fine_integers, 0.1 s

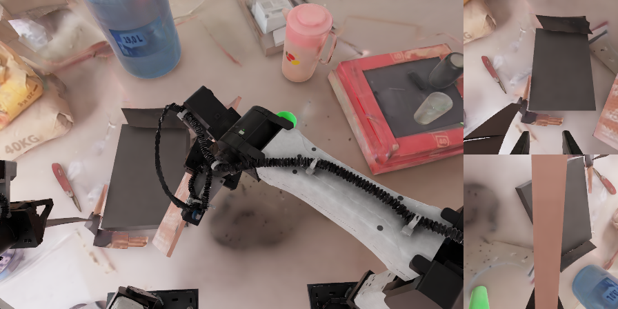R 259 92 378, 11 44 -89, 35 82 45, 8. L 197 389 422, 66 0 -75, 0 -100 1, 28. Camera 59 14 911, 41 3 -91, -4 -100 -5
25855,9213,37760,5818,29771,7232,792,19698,38877,42181,29367,113,10986,2816

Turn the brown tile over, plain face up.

28212,7951,36049,6772,29754,4492,0,19704,38887,42205,29371,108,10995,2794
